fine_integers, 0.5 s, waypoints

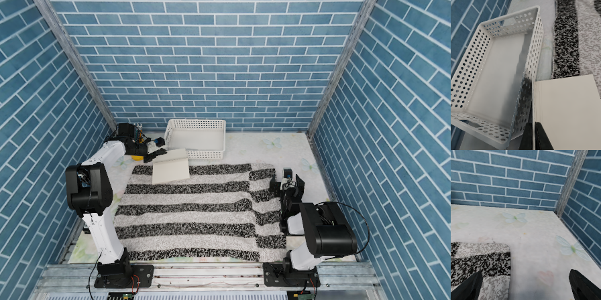R 363 -331 108, 97 -15 -17, -13 -98 14, 92. L 489 229 134, 39 -69 -61, -91 -19 -36, 5. Camera -125 -60 871, 65 0 -76, 0 -100 0
36277,-33135,10822,22671,-85,18888,9240,48902,22867,13383,18767,-18095,12311,495

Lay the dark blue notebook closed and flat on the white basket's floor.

36279,-33133,10830,22670,-86,18893,9240,48794,22911,12616,18702,-17903,11933,0
